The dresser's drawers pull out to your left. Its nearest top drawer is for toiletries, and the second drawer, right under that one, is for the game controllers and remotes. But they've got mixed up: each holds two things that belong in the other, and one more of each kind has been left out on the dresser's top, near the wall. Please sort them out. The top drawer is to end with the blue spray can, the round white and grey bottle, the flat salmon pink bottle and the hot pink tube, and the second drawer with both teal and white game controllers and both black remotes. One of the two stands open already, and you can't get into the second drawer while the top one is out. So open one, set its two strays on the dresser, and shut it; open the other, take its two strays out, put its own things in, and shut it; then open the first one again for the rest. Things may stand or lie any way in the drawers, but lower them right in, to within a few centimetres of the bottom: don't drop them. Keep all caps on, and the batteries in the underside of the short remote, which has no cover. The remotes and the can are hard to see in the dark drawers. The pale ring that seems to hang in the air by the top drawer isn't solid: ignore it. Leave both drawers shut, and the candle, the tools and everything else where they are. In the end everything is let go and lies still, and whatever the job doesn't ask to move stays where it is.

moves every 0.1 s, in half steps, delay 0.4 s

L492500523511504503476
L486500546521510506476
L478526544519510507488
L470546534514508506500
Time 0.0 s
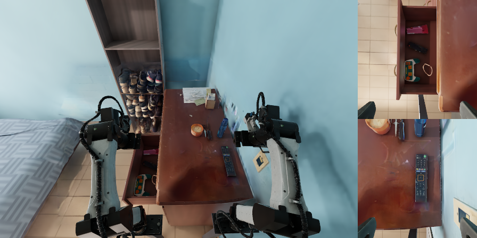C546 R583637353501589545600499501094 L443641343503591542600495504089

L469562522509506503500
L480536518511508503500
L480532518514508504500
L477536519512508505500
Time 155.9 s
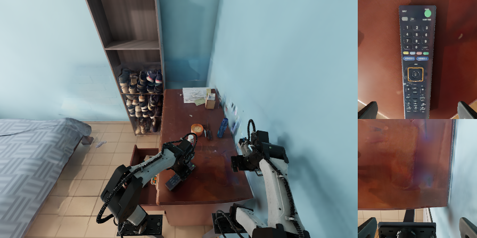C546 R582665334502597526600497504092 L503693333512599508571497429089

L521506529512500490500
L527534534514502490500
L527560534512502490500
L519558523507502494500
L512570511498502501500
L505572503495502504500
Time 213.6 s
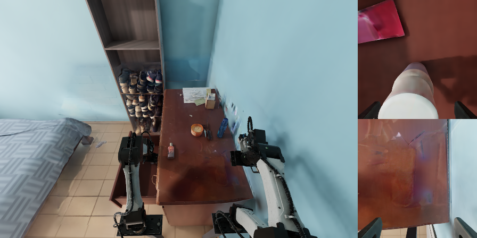C546 R582665345505592540600496496081 L446747381506596529599497489082

R495478583555516496500 L506396448486494496500
R499472567547514497500 L505420455488494495500
R500468565547514497500 L507420454486490496500
R498466565551514495500 L508418450484488496500
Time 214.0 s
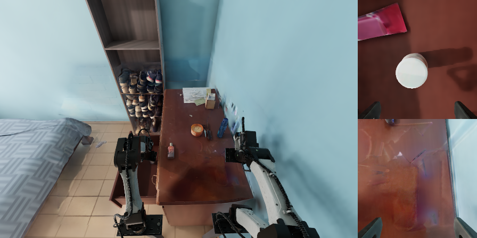C546 R580669353509586551600495492081 L446736376507597525599496489082

R495470566553514495500 L509402447482486497500
R498466557545512497500 L508410464489488499500
R501458560548514499500 L514404475492486500500
R500456563551514497500 L521402473490486501500
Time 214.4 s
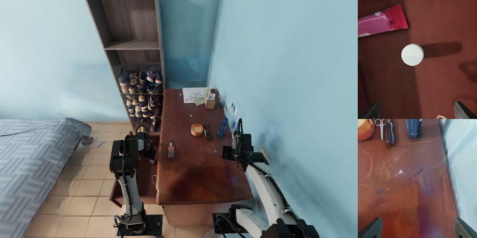C546 R578671360513576563599495486081 L447724371507598519599494491082

R495466562553514497500 L524390470488484501500
R496464551545512497500 L524406476490488503500
R499458554548514499500 L535408477490488503500
R500456558549514498500 L546412474488488501500
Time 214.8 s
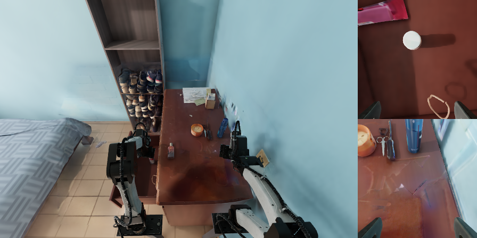C546 R578670365516568572598495482081 L447715368507598516600494497082

R497468559551514497500 L557402475486488502500
R500468548542512500500 L545416476490490503500
R500458550546512499500 L548418478491488505500
R499450554552512499500 L552424472489486505500
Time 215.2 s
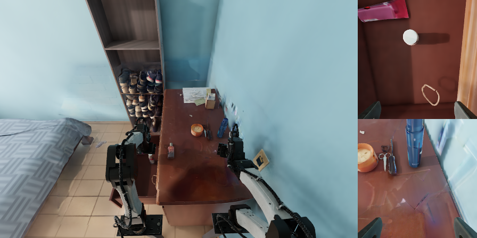C546 R577669369520556580598496479081 L451705368505599513600494501082

R496458557553512497500 L567414480489486505500
R498460544546510499500 L553432480493488504500
R501448546549510496500 L554452478490488503500
R501440548553510495500 L558470477487488504500
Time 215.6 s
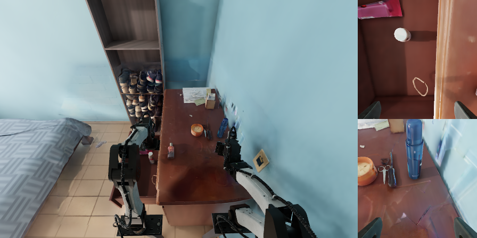C546 R577669374524545586597497475081 L459696369504599510600496503082

R499448552553508490500 L576466488489490505500
R501454537543506491500 L561474488491492505500
R503466539539506493500 L559492489492492502500
R502478543536506494500 L556506492492492502500
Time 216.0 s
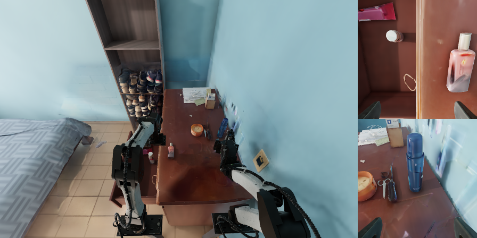C546 R576670380528531591596499471081 L470686371503599511600496506082

R503500547529508493500 L563510502495494504500
R504490536526506495500 L554506499
R506470536528506496500 L536508489
R507458538529506498500 L515510487497496503500
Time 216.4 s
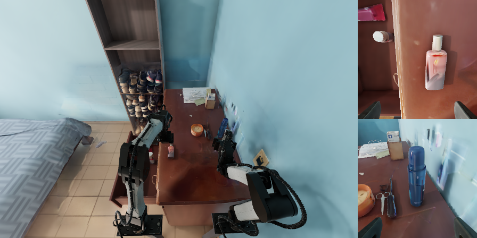C546 R576674386531523592595497469081 L480686373504599510600496507082

R507470539523504500500 L509514489
R508480533518504499500 L510520485493498504500
R510480528516504499500 L511524482493500504500
R510478526516504499500 L511524482493500504500
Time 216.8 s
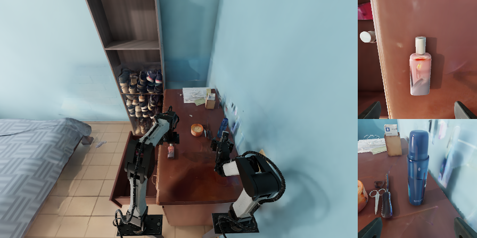C546 R576678389532521593595496468080 L486688374504599509600496506082

R507476525516504499500 L511520482493500504500
R507476525516502497500 L512518484495500504500
R507478525516502497500 L512518484494500502500
R509478522514502498500 L511518482494500502500
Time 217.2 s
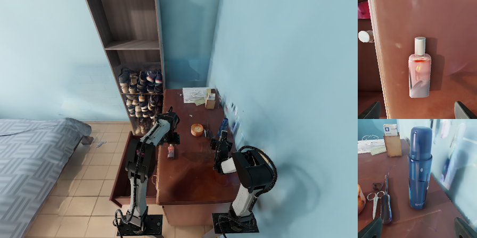C546 R576681392533521592595495468080 L487691374503600508600496506082

R506474521516502499500 L509514483495500504500
R505470517516502499500 L509510483495500504500
R503470516516502499500 L509508481494498502500
R504468513516502499500 L507508481494498502500
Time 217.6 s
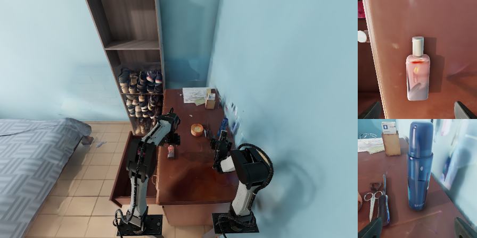C546 R577683394533522592594494467080 L487692374503600508600496505082

R504468513516502499500 L505508482495498504500
R504468513516502499500 L505506482495498504500
R503470512515502500500 L506504484494498502500
R504476507511502501500 L501502489
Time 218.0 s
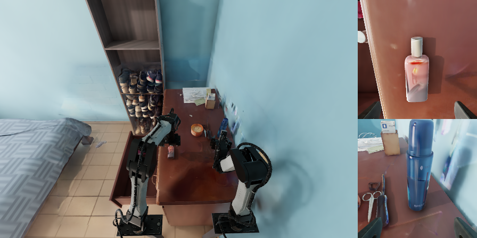C546 R577683394533521592594495467080 L488693374503600508600496505082

R504484505508502500500 L498502494
R502492501 L496502495
L496502495
L496502495
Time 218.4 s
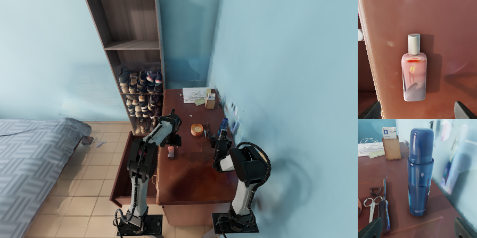C546 R577680395533517593594496467080 L489694373503600507600496505082

L496502495
L496500495
L496500495
L497500497
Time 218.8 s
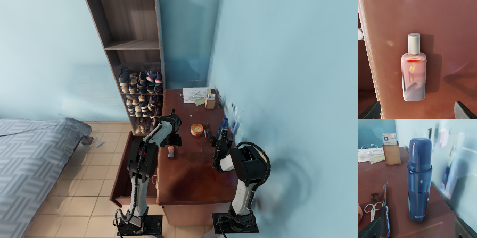C546 R577679396534514593594497466080 L489694373503600507600496506082

hold
hold
hold
hold
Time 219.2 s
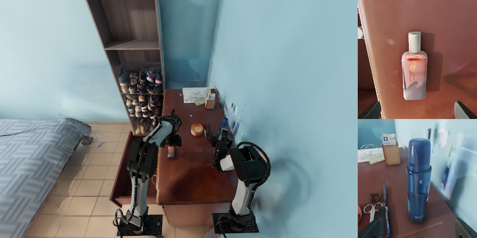C546 R578679395534514593594497466080 L489694372503600506600497506082

R498490515506496498500 L505506517508502498500
R498478530516492497500 L510510535515502495500
R508488554518492497500 L508532535518502497500
R517500570517494495500 L508552535518502497500
R516506568513494496500 L507556529516502497500
R517516566510494497500 L504556520510502497500
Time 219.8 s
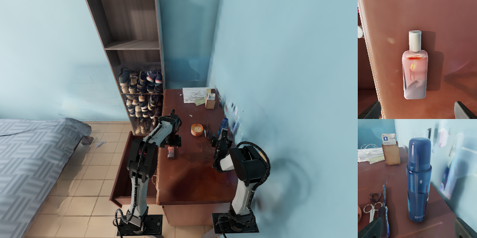C546 R578679397535513593594496466080 L489694371503600505600497506082

R518520561506494498500 L501554512508502498500
R516522554504494501500 L500546508506502498500
R513522544502496501500 L499538504504502499500
R509520537 L500530506502502499500
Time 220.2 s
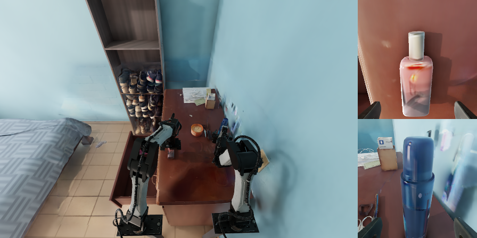C546 R582682407536508593593496464080 L488704371502600506600498506082

R501512525502494501493 L501516510506502498493
R498508513500494500493 L502506514506502498493
R495502506500494500486 L502504514506502498486
R493500504500494500486 L502504514506502498486
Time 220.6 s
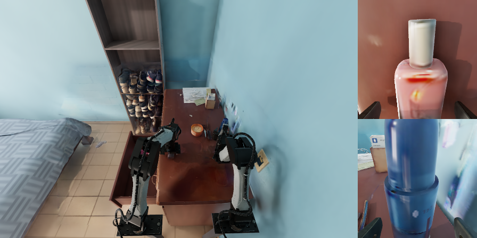C546 R586687415537506593593497463079 L487712368501600503600499506081

R493500504500494500486 L502504514506502498486
R495500504500494500486 L501504512506502500486
R495500504500496500486 L501504510504502501486
R499500502500498500486 L500504506504502501486
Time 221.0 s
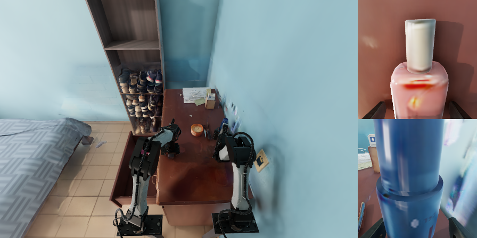C546 R586687416537507593593497463062 L488712369502600503600498506064

R501500502500500500486 L497504503502502501486
R501500502500500500486 L498504501501502502486
R501500502500500500493 L498504499500502500486
R500500500500500500493 L498504499500500500493
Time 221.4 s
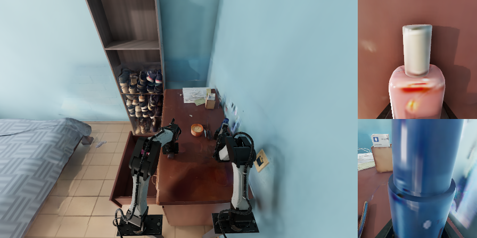C546 R585687416535507594594497465046 L488712370502600505600498506044

R500500500500500500493 L498504499500500500493
R500488500 L499492498500500500493
R500476500 L499478498
R500454500 L499456498
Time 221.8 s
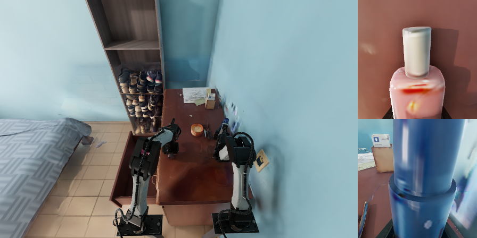C546 R585687416535506594594497466046 L488712370502600505600498505039

R500432500 L501434502
R500434500 L501434502
R502436499 L504438507
R501448498506500500490 L504446507
R499458498 L506450507505500496490
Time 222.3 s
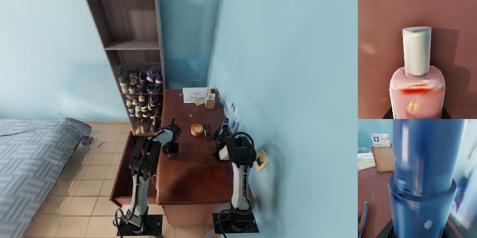C546 R585687417535509593594496466046 L488712370501600504600499505039

R499454498506500500490 L507450508507500496490
R499452498509500502490 L507450510507500496490
R499454498509500502490 L507454510507500496490
R499466498509500502490 L507460508507500496490
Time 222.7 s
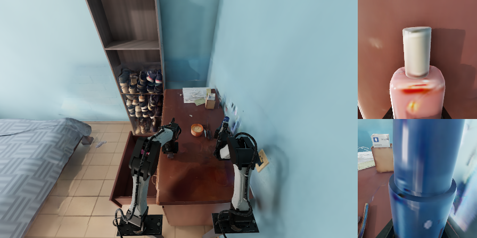C546 R586685417535510593594495466046 L487710369500600503600500505039

R499486498 L506470505505500496490
L502484501
R499506498 L502496499
R499506498 L502504499
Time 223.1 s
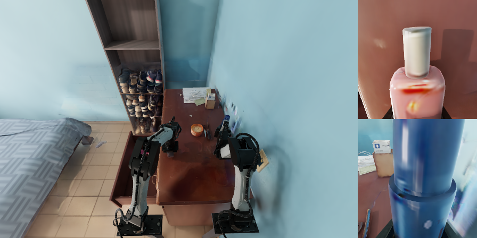C546 R586679417535506594594497465046 L488706370501600504600499505039

R499506498 L504504499
R499506498 L502504501
R499506498 L502504501
R499504498 L502504501
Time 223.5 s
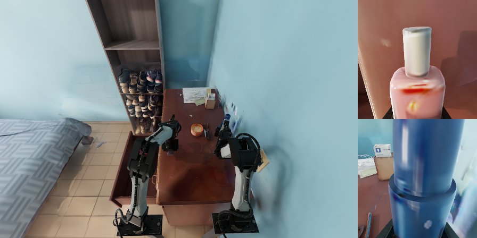C546 R586678417535506594594497465046 L488703370501600506600499505039

R499504498 L502504501
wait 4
L491492492496504501490
L483482484492510502490
L458468485496510501490
L433456491500510500490
R500504500 L422450496504506499490
R500504500 L415464502510506497490
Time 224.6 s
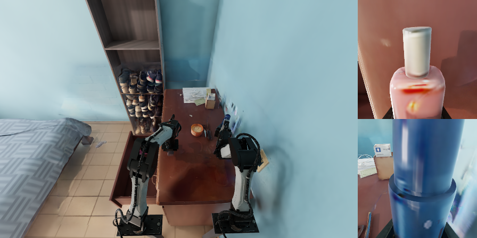C546 R586678417535506594594497465046 L487703370501600505600499503039

R500504500 L418488503510506499490
R498504501 L418508505512506499490
R498504501 L419524507510506499490
R500504500 L419528509512506499490
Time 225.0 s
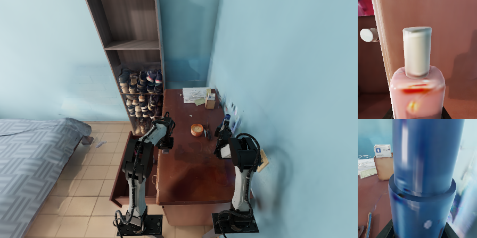C546 R586678416535506594594497465046 L477696372502600508600498502039

L421530509513506500490
R500504500 L425536507513506500490
L427540507511506501490
L429542508511506501490
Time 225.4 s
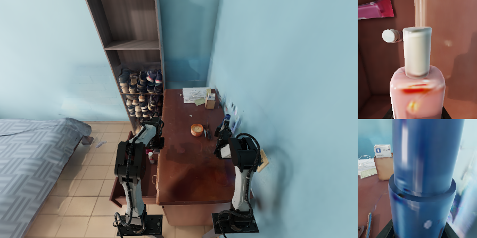C546 R586678416535506594594497465046 L462699371502600509600498502039

L431552508511504501490
L435564507509504502490
L437576504504504501490
L441588505
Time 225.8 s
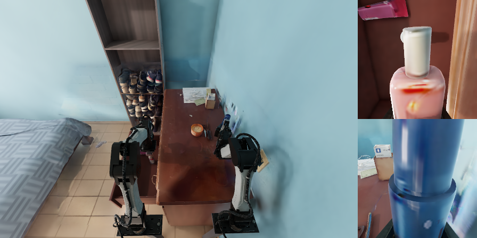C546 R586678416535506594594497465046 L450705371501599511600499502039

L444600502
L447604497
L454604499
L455602503502502499490
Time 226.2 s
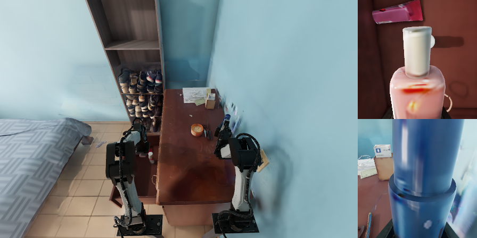C546 R586678416535506594594497465046 L439711372499599515600500502039

L459604502
L466608498
L472612496501500498490
L476614495
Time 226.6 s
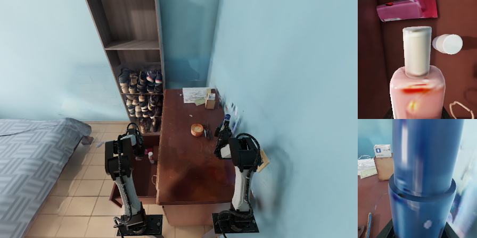C546 R586678416535506594594497465046 L430724372499599514600500502039

L485616492499500496490
L490614488
L495606489499500496490
L496578495
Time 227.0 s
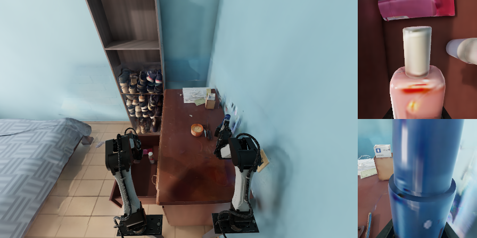C546 R586678416535506594594497465045 L425738372499599514600501503039

L500564492499498498490
L500554492498498499490
L499554490
L502556485495498497490
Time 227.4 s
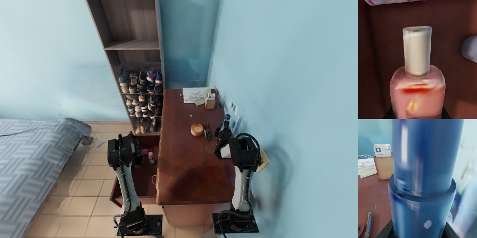C546 R586679416535506594594497465045 L424753369500599511600499503039

L503552480493496496490
L501546481493496498490
L501542483495496497490
L502540479495496497490
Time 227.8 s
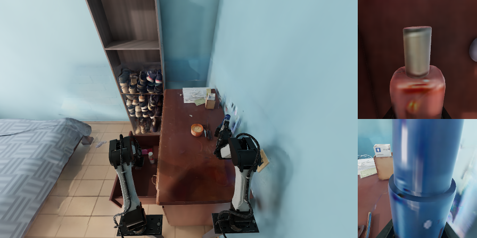C546 R586679416535506594594497465045 L424757369501600510600499503039

L502542479493496498490
L502542479493496498490
L501536481495496497490
L501532481496496499490
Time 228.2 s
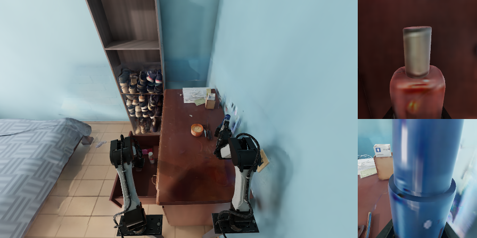C546 R586679416535506594594497465045 L424761368501600508600498503039

L501528483
L501526483
L501528481
L501528481496496499490
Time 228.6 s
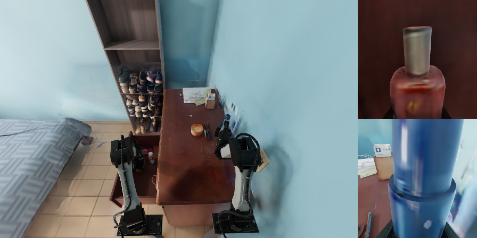C546 R586679416535506594594497465045 L424762368502600507600498503039

L501524481495496497490
L500516485
L498506492
hold
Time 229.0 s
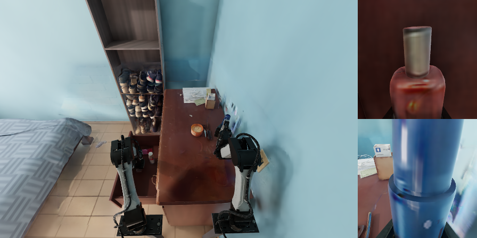C546 R586679416535506594594497465045 L425764367502600507600498503039

hold
hold
hold
hold
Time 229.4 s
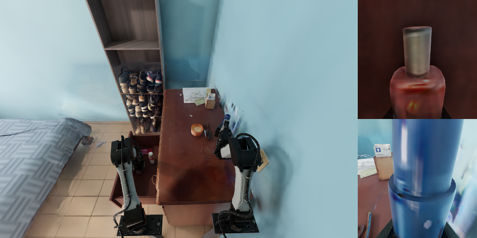C546 R586679416535506594594497465045 L424766366502600505600498505039

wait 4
L502510499
L501518504502500501490
L501518504502500501528
L500510506502500501528
L498502509502500501518
L498500507
L500500506
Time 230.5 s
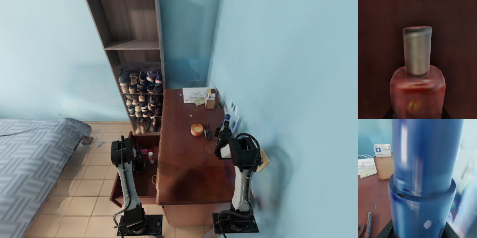C546 R586679416535506594594497465045 L425768365502600505600497505048

L500500506
R487498479488504503490 L503480495498502499500
R476496455477510507490 L507462481491502498500
R461484439476510509490 L508438479491502497500
R445452433482508509490 L508414479491502498500
R441436436490508507490 L508396483
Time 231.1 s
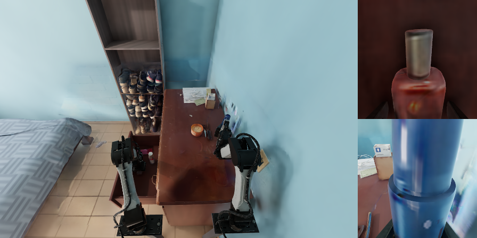C546 R586679416535507594594497465045 L424768365502600506600498505066

R464454448491510505490 L505412488
R466476448487510504490 L515416479494502495500
R460492443483510505490 L525416465493502490500
R445492433481508506490 L534404459492502486500
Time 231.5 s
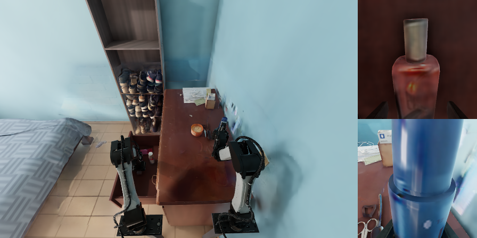C546 R575676408534519592594497466045 L425759365503600504600497505066

R457482446487508504490 L530414468494502487500
R459480445488508503490 L528412467496506487493
R460488443485510505490 L532414453495508483493
R448490436483510505490 L536408439491512478486
